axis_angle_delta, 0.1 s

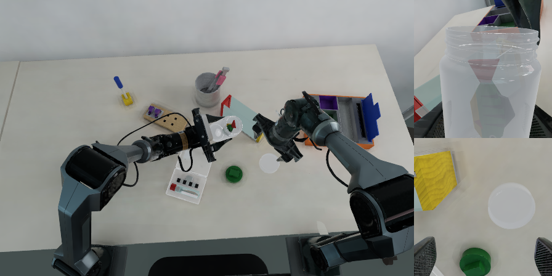R 292 -198 106, 1 12 -99, -77 -64 -9, 87. L 357 -68 97, 35 -89 -30, -91 -25 -34, 63. Camera 10 -5 860, 39 -1 -92, -5 -100 -1

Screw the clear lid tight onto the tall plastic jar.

right position: -1.2 -1.0 -2.0; rotation: -0.43 -0.04 0.90 9.5; gripper: 8.8
left rotation: -0.26 -0.96 0.05 0.1; gripper: 2.3
